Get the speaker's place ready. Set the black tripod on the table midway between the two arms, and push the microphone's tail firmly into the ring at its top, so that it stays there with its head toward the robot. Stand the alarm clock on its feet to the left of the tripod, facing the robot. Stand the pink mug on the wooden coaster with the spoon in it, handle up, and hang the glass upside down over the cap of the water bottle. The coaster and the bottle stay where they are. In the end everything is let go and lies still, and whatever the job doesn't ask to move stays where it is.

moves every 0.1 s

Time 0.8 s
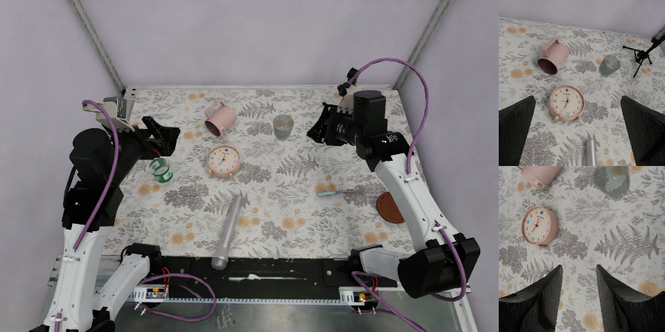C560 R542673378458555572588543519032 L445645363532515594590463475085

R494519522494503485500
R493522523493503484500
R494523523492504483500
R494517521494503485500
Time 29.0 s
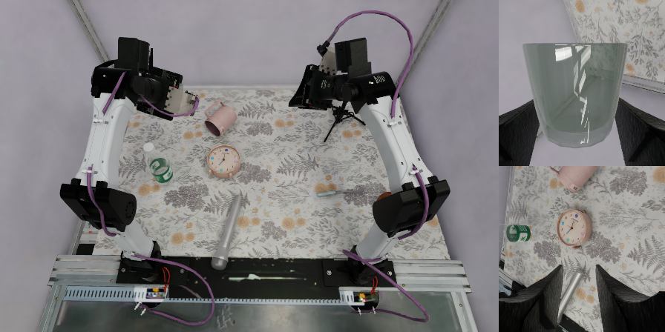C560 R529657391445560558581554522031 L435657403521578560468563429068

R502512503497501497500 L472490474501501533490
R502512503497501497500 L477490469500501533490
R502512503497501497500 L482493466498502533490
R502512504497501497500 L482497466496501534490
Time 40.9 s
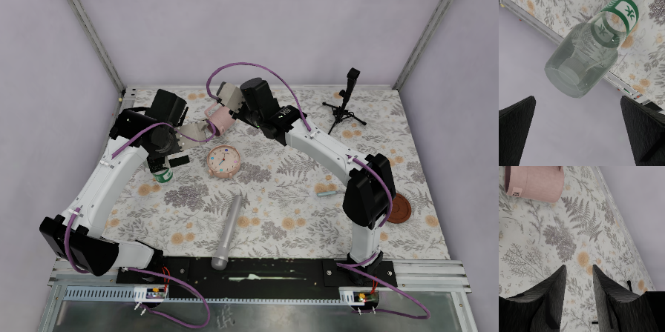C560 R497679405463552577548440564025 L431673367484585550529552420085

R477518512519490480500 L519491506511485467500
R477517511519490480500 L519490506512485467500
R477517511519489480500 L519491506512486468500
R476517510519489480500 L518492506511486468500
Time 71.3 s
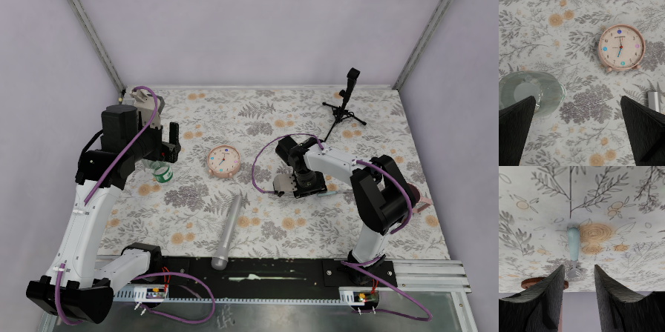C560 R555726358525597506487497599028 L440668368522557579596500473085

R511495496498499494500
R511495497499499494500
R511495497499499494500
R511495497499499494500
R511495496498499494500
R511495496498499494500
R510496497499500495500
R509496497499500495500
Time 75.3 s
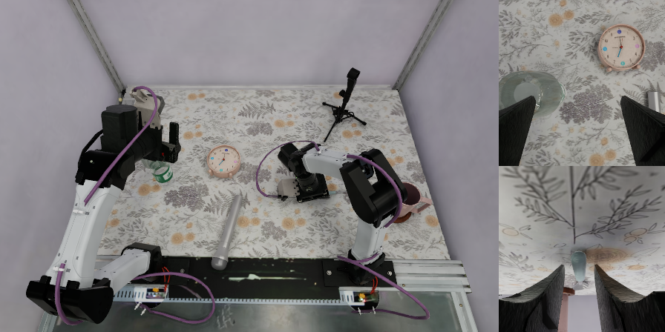C560 R560735357531595502492500600028 L440668368522557579596500473085

R500503502
R500503501
R500502501
R500502501
R500502501
R500502501
R500502501502502501471
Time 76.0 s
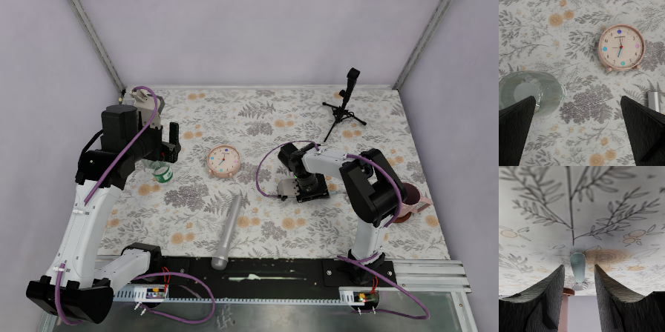C560 R560735357531595502492500600028 L440668368522557579596500473085

R500502501502501501471
R500502500501501500482
R500502500501501501489
R500501500501501500489
R500502500501500501489
R500489500
R500477500
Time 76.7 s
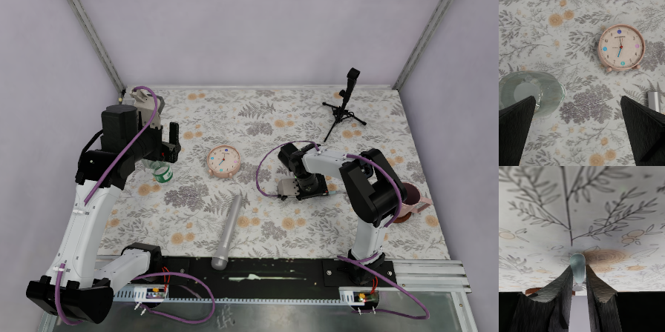C560 R560735357531595503493500600011 L440668368522557579596500473085

R500471500
R499464501
R498466503
R499471501
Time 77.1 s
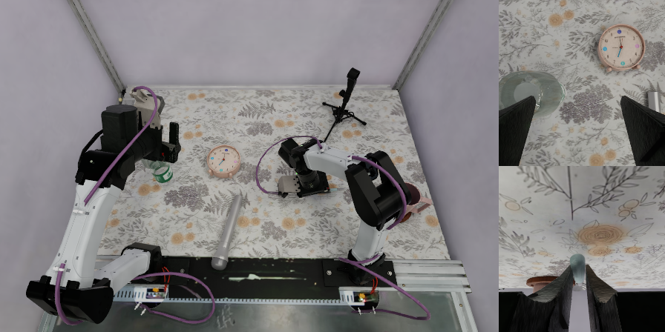C560 R560729357531595503493500600011 L440668368522557579596500473085

R500479500
R500484500
R499486502
R498486503
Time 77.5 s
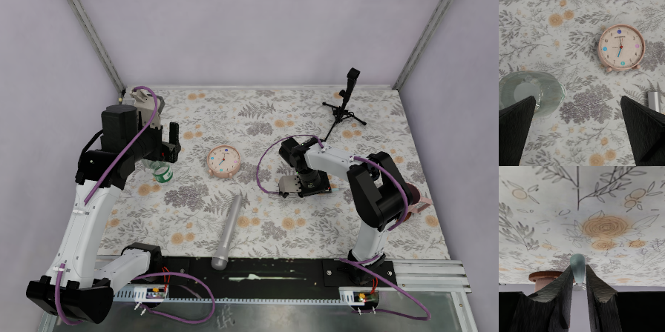C560 R561728356532595501493501600011 L440668368522557579596500473085

R497486504502500502490
R497487504502500502490
R497487504503500502490
R498488503502500502490
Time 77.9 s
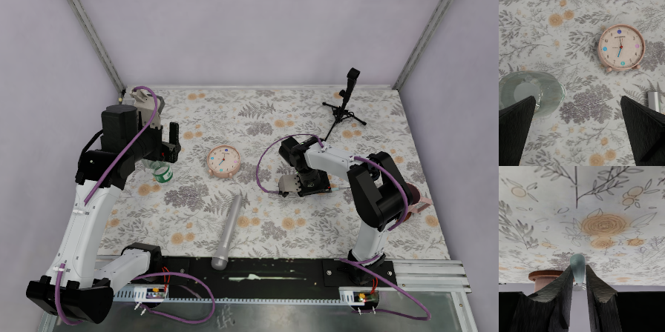C560 R561728356532595501493501600011 L440668368522557579596500473085

R498489503
R498489503
R497489503502500502490
R497489503502500502490
R497489503502500502490
R497489503503500502490
R497489503503500502490
R497490503503500502490
R498490502
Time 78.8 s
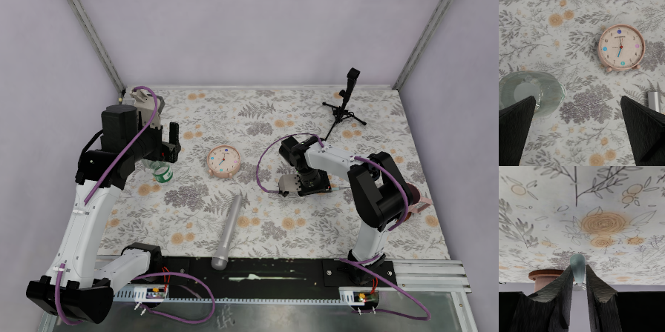C560 R561727356532595501493501600011 L440668368522557579596500473085

R498490502
R498491502
R498493502
R498495502
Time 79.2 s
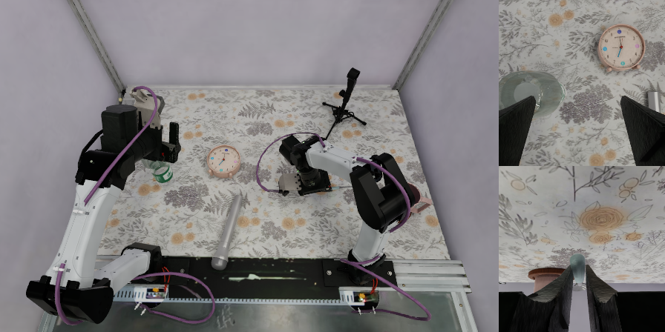C560 R560726357531595502493500600011 L440668368522557579596500473085

R498496502
R499496501
R499496501
R499496501
R499496501
R499497501
R498497501
R499497501
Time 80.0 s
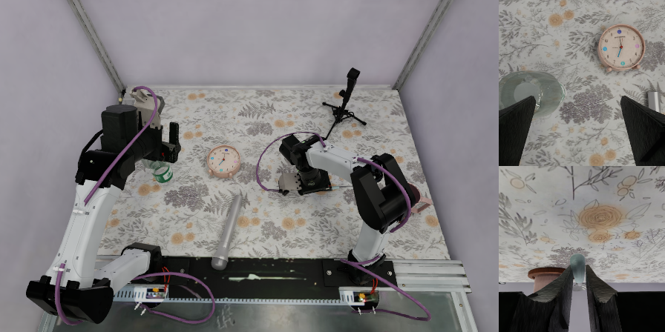C560 R560725357531595503493499600011 L440668368522557579596500473085

R499498501
R499498501
R499498501
R499498501
R499498501
R499498501
R499498501
R499498501
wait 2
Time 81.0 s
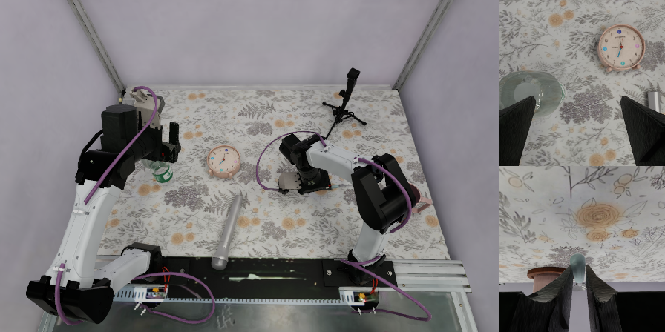C560 R560725357530595504493499600011 L440668368522557579596500473085

hold
hold
hold
R504488499503506505490 L507497508496506504460
R508476498506512510490 L513495516492512508460
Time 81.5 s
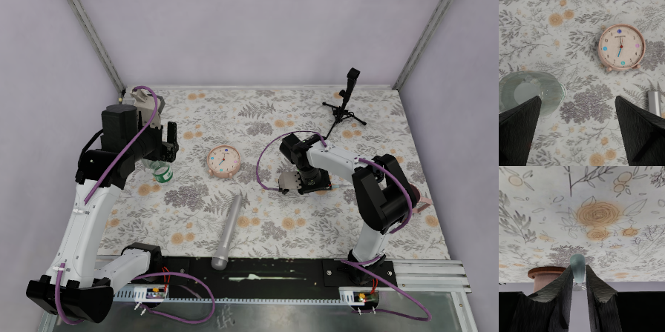C560 R560724357530595504493498600011 L440668368522558579596500473074

R511465498509517515490 L519499523489517511460
R511461497510519517490 L523507524487521512481
R509464496509519517490 L524525518485523512486
R508468494507518517490 L523528513486524512495
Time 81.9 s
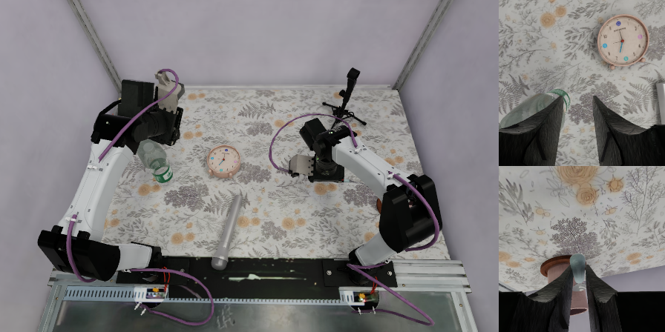C560 R565710357516598514516484597011 L445671379526571565590507457028

R507470495506518517490 L524528514489524511500
R507470496507518518490 L525530516489524511500
R502480497505513514490 L520522510492519508500
R501479498505512514490 L519521511492519508500
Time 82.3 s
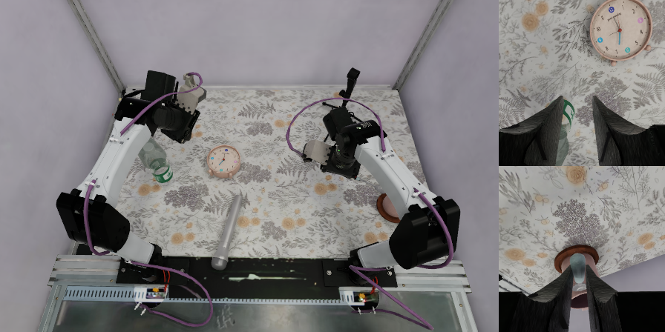C560 R570700356506598520535479591011 L451682385528581551579510440028

R501478499505513515490 L519521512491519508500
R500482501504511513490 L518515510493516506500
R502477502507513514490 L519524511491518507500
R502475501507513515490 L519528509489519509500
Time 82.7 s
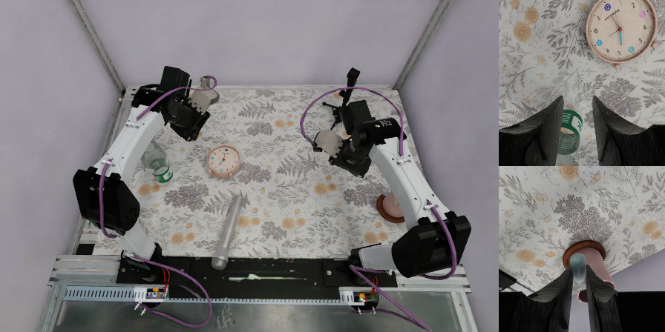C560 R572692355498596526549478584011 L455689390528587541569511429028

R499481502506510513490 L517518508492516507500
R501477503507512514490 L519523510490518507500
R501475503508513515490 L518526508488518508500
R499480505506510514490 L515518507491516507500
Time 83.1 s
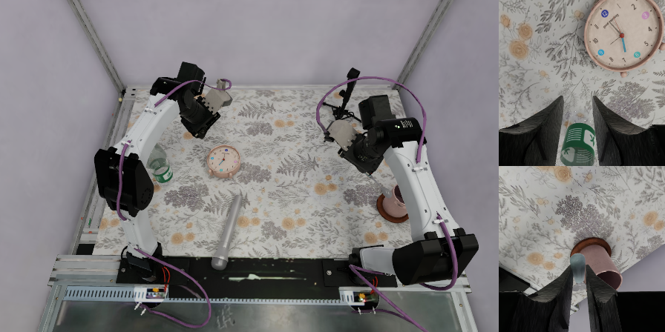C560 R575684354492594534563478575011 L460696397526591531558511419028

R503477506508512515490 L517525507489517508500
R504476505509512516490 L516528504487518509500
R503482506507509514490 L514519504490515508500
R511480507509511515490 L513524502489515508500
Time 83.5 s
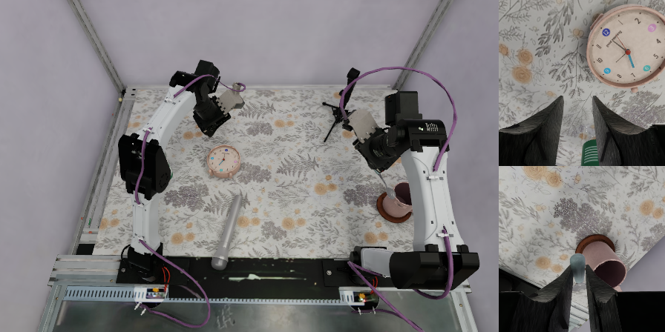C560 R579677353488590543575480563011 L465704402523595520545508411028

R517481507510511516490 L510526498488514509500
R527484509511513517490 L509522500490513508500
R534486510512512517490 L508524498491511507500
R526489511511507514490 L504520491491508507500
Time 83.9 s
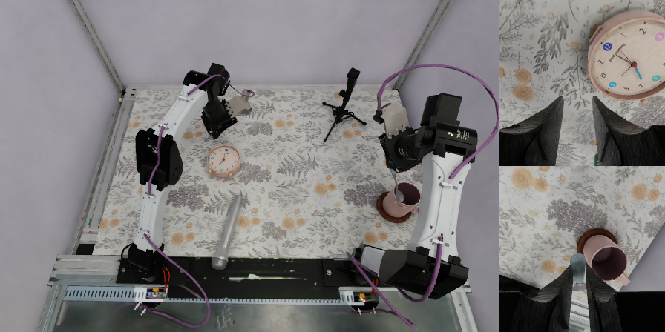C560 R591673351487584552589487543011 L468712406520597512536504407028

R527490513512504513490 L502513491494506505500
R529491515512503513490 L502508492496504503500
R530493516512503513490 L502507492497504502500
R532497516511503512490 L502508492497503502500
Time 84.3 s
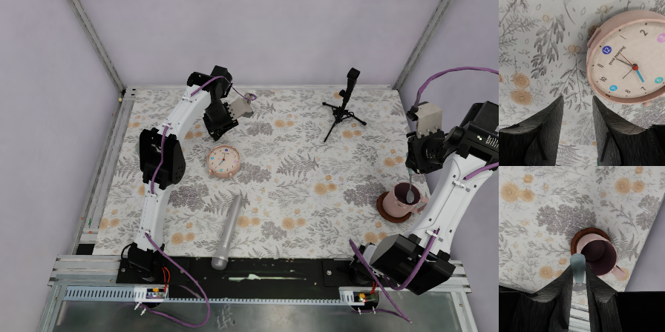C560 R602671350487578561595493529011 L469714406518598510533504406028

R526499516511501511490 L502509491496503502500
R523498516511500510490 L502509491496502502500
R514497516510498507490 L502507491496502502500
R513500516510498505490 L502507490496502502500
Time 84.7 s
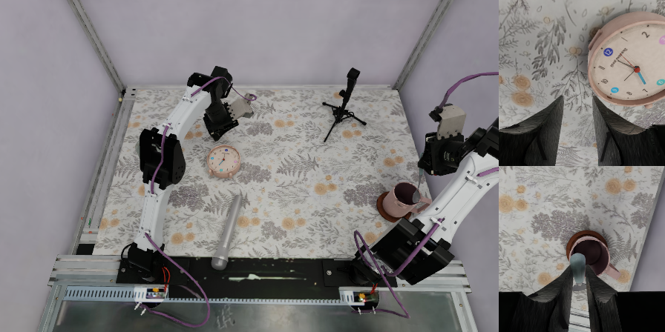C560 R609671350485574566597499522011 L469714406518598511533504406028

R511503515509497504490 L501507490496502502500
R512506515509498504490 L501508490496502502500
R512507515508498503490 L501507490496502502500
R509511515507497503490 L501506490496502502500
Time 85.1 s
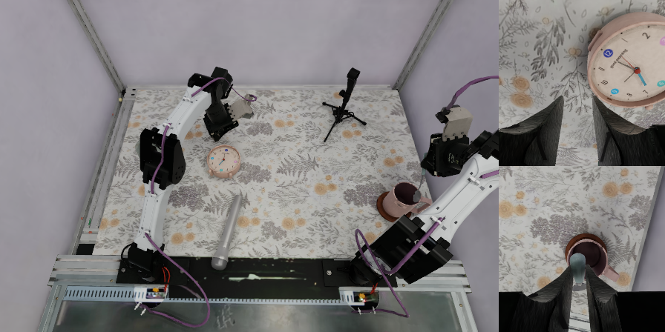C560 R611671350485571568598501520011 L469715406518598510533504406028

R506512515507496502490 L501504490496502502500
R505514515507496501490 L501504490496502502500
R505511514506496500490 L501504490496502502500
R504507514507496499490 L501504490496502502500
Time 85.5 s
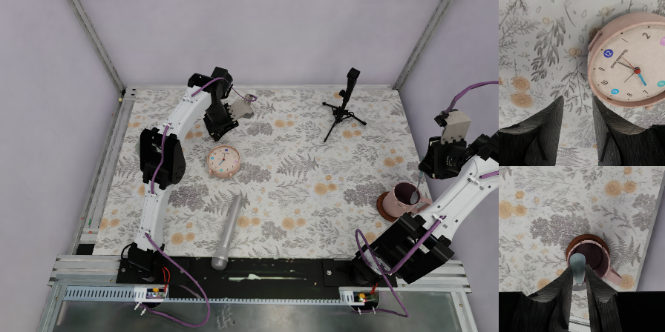C560 R611674350484571568598503520011 L469715406518598510533504406028

R504505513508496498490 L501504490496502502500
R503505512507496499490 L501504490496502502500
R503503512507496499490 L500504491496502502500
R504501513507496499490 L499504493497501502500
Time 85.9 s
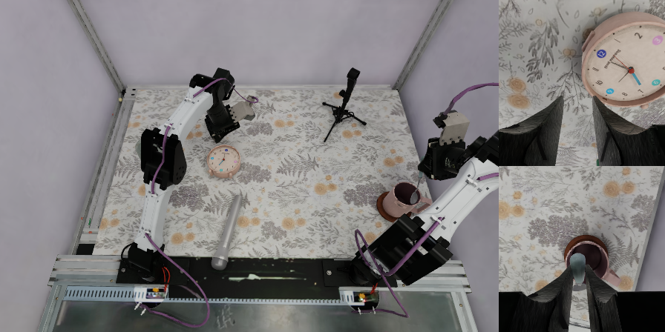C560 R611675350484571569598502520011 L470715405518598509531503405028

R503501513506496500490 L498504496
R503502512506496500490 L498504498
R502502512506496500490 L498504498
R502502512506496500490 L498504498
R503502512506496500490 L498503498
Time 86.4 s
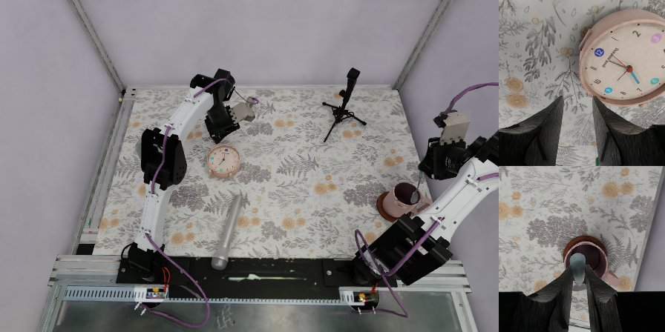C560 R612675350485570569598501520011 L470715404517598508531502405028

R502502512506496500490 L499502499
R502502512506496500490 L499502499
R502502512506496500490 L499502499
R502502511506496500490 L499502499
R502502511506496500490 L499502499
R502501510505496500490 L499502499
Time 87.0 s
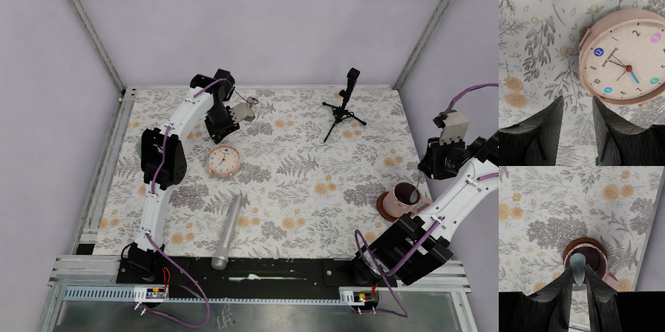C560 R611676351484570570598501521011 L470716404517598507531502405028

R503500509505497500490 L499502499
R503501509504497500490 L499502500
R503501509504498500490
R503501509504498500490
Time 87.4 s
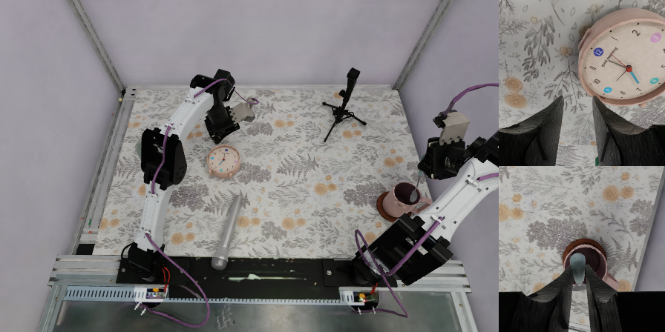C560 R611675351484569570598501522011 L469716404517598507531502405028

R503501509504498500490
R502501508504498500490
R502501508504498500490
R502501508504498501490
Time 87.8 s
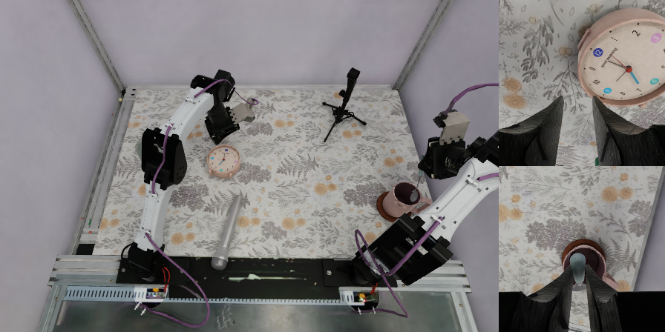C560 R612675351484569571598500522011 L469716403516598507531501405028

R502501508504498501490
R502501508503498501490
R502502507503498500490
R502502507503498500490
R502502507503498500490
R502502507503498500490
R502501507503498500490
R502501507503498501490
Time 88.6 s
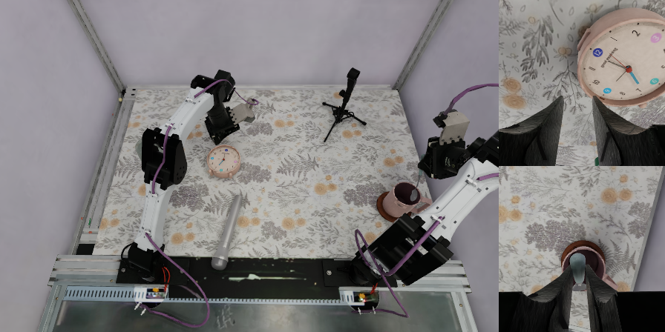C560 R612676352484568571598500522011 L469716403516598506531501405028

R502501506503498501490
R501501505
R502502504
R502502503
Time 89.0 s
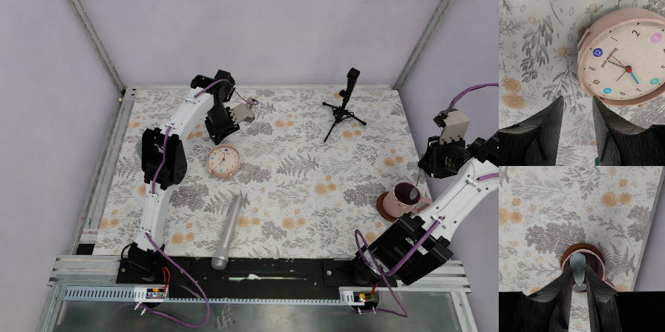C560 R612675353483567572597500523011 L469716403516598506531501405028

R502502503
R502502503
R501502503
R501503503
R501503503
R501503503
R502502503
R502502504
R502502503
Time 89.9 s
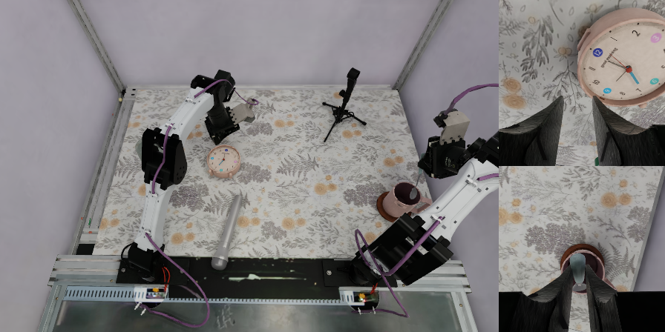C560 R612675353483567572597500523011 L469716403516598506531501405028

R502502503
R501502503
R501502503
R502502503
R502502502
R502513503
R503524503
R503532503
R504530503
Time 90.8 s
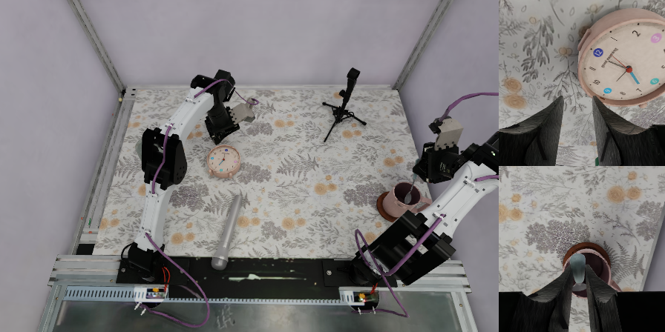C560 R611684353480568571597504524011 L469716403516598507531501405028

R505526504503500497490
R505525505504500496490
R505524505504500496490
R505521505503500496490
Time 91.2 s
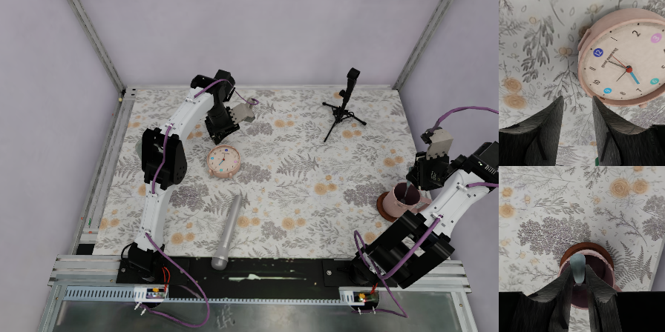C560 R611694352481568571597503523011 L469716403516598507531501405028

R506515505503500497490
R506511505503500497490
R505509504503500497490
R504509503502500498490
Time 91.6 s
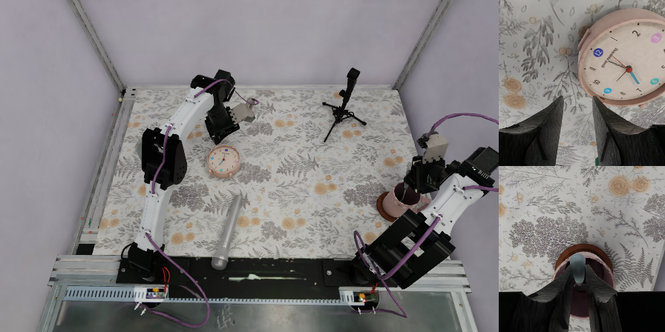C560 R612698353481567571597502524011 L469716403516598507531501405028

R503507503
R503506503
R503507502
R502507502
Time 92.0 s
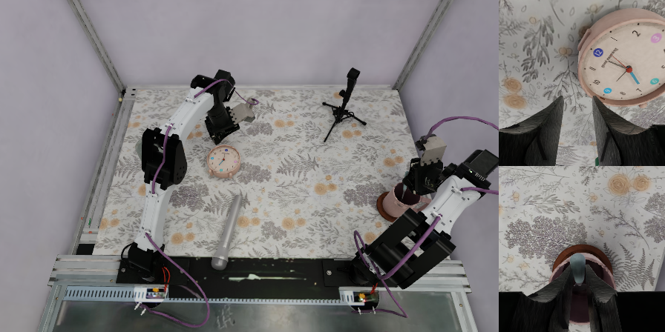C560 R612701353482567572597501524011 L469716403516598507531501405028

R502505502
R502503502
R502501501
hold
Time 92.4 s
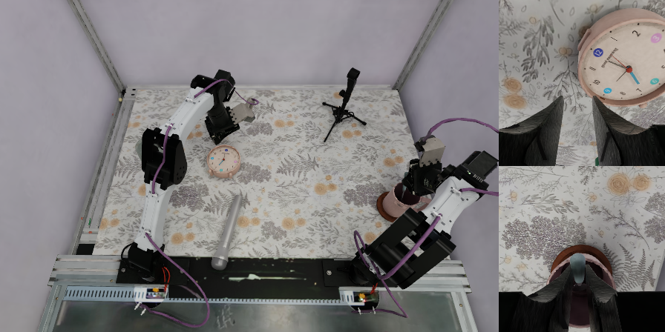C560 R612702353482567572597501524011 L469716403516598507531501405028

hold
hold
R501500501501500499519 L502509500
R501500501501500499519 L504518500499499500500
R500500501501499500517 L504525501
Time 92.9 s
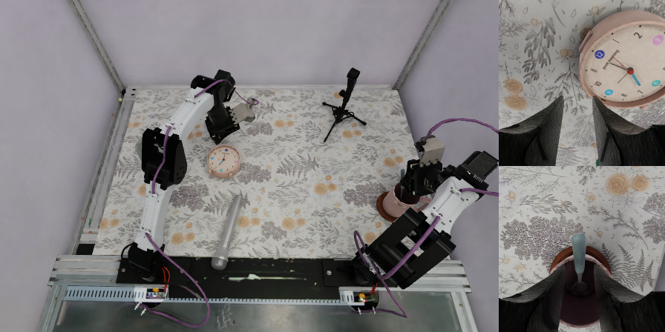C560 R613702354483567572597500523028 L470717404516598507531502405028

L505531500
L505530499
R500500500 L505528500
L505523499
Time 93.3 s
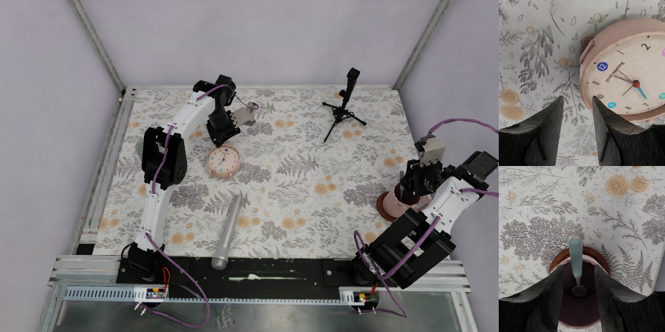C560 R613702354482566573597500524029 L470722404516598507531502405028

L505520499
R501492492 L504517497
R502484485499501501500 L504515496
R500476486500500502500 L503515495
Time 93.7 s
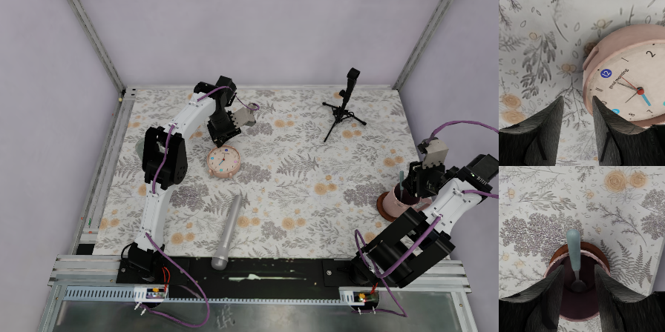C560 R614701351483566573597500522029 L470724405517598508531503405028

R497469492502498502500 L503514495
R489470509506495503531 L503514494
R484474522508493505530 L502514494497499500500
R480481534510493506522 L502514494497499500500
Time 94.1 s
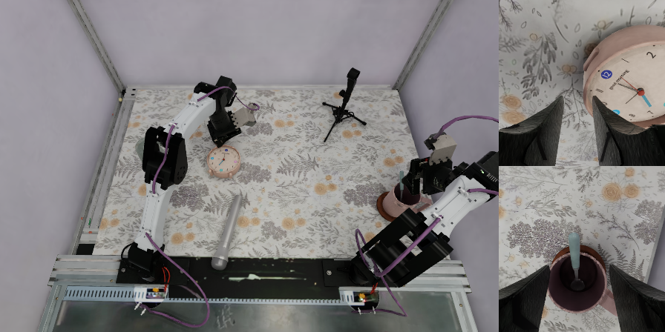C560 R613694353480562576597500526058 L471724405517598508531503405028

R479484544512493507500 L502513494497499500500
R482487551513494507500 L503512494
R490492540510496506500 L503512494
R490495540509497507500 L503512494497499500473
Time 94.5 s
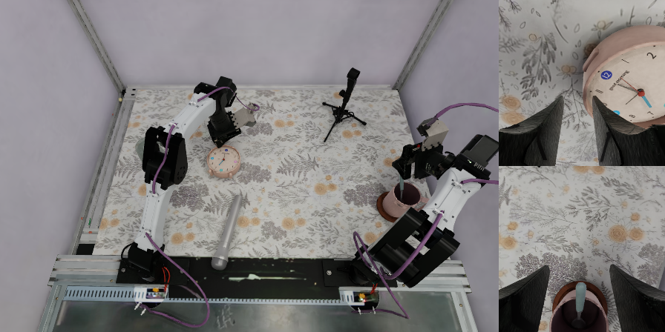C560 R608690364472553580595500533059 L470724405517598508531503405028

R488496541509497507500 L502512494497499500473
R483496547510495507500 L502512494497499500484
R486497539509496506500 L502512495
R488496540509496506500 L502512494
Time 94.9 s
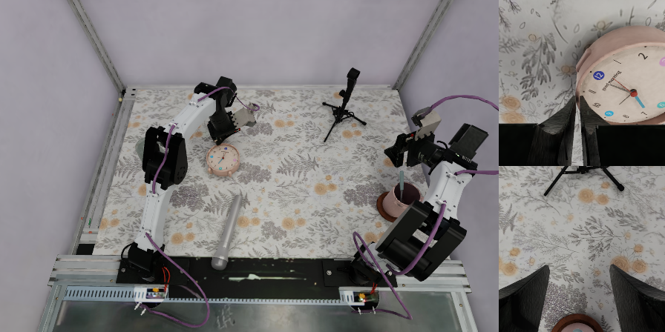C560 R605690376466544583593501537059 L471724405517598508531503405003

R488494542510496506500 L502512494
R484494549511495506500 L502512495
R486495540509496505500 L502512494
R487494541510496505500 L502512494
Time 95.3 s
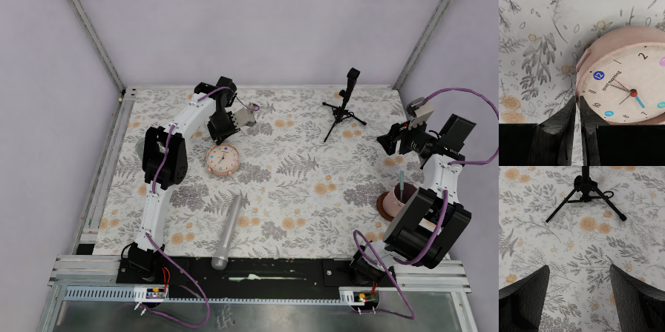C560 R602689388460535585591502542059 L471724405517598508531503405003

R487492542511496505500 L502512494
R484493549512495506500 L502512494
R486494540510496505500 L502512494
R486489541511497504500 L502512494
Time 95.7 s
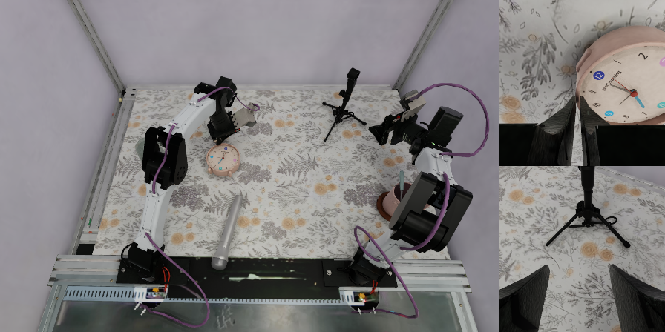C560 R598691398454527585588504547059 L471724405517598508531503405003

R486485543512497504500 L502511495
R484484548513497504500 L502511495497499501498
R484486549511498503500 L502503494497499501498
R486484545510499502500 L502496494497499501498
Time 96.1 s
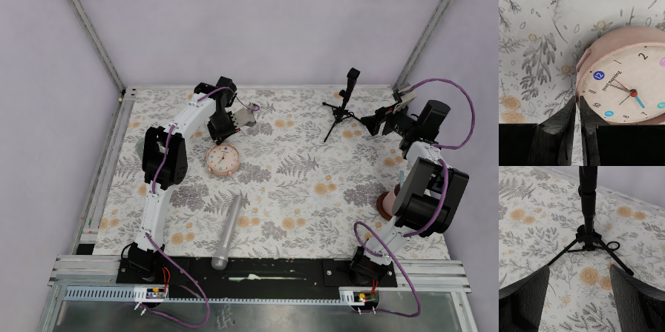C560 R593691409449518584586504551059 L471724405517598508531503405003

R489482540509501501500 L502490494497499500498
R493483534508502500500 L502487495
R495488529506504500500 L502483495
R496491525504504500500 L502481496
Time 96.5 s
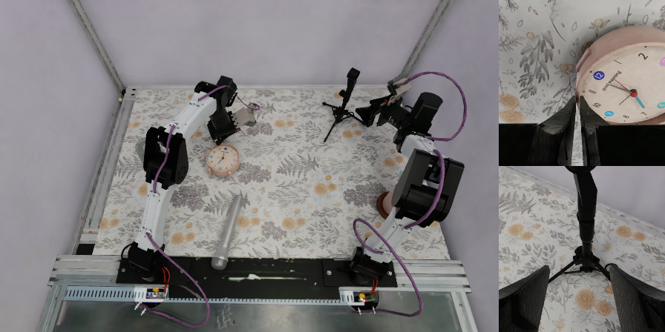C560 R590689417447514584584501553059 L471723405516598507531501405003

R496492523503505500500 L502480497
R496492522503505500500 L502481497
R497493521503505500500 L502483497
R497494521502505500500 L502484497
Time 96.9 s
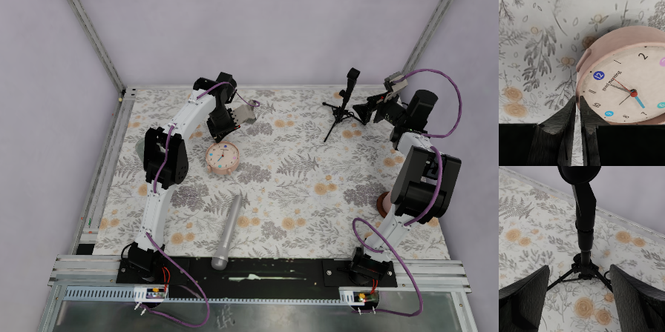C560 R589689420447513584585501553059 L471720405516598507531502405003

R497494521502505500500 L502485497
R497494519502504500500 L502486497
R499493516502504500500 L502488497
R500493514502504500500 L502490497
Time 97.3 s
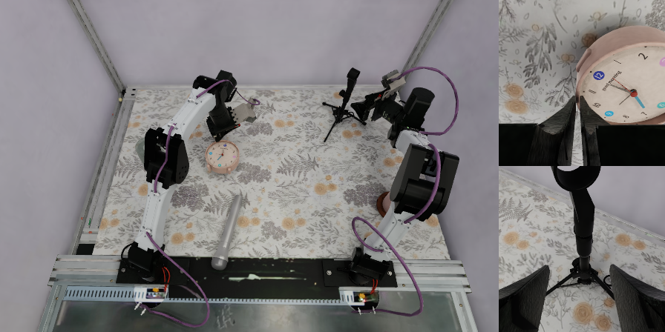C560 R588689422448513584585501553059 L471718405516598507531501405003

R501493512502504500500 L502491498
R500493512502504500500 L503491498
R500493512502504500500 L503491499
R500494512502504500500 L503491499
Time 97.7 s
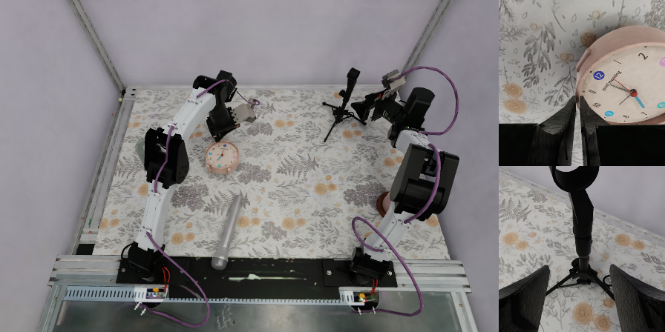C560 R588689422448513584585501552059 L470718404516599506531501405003

R500494512502504499500 L503491499
R500493512502504499500 L503491499
R500494511502504500500 L503491499
R500493511502503500500 L503491499
R500493511502503500500 L503491499
R500493511502503500500 L503491499
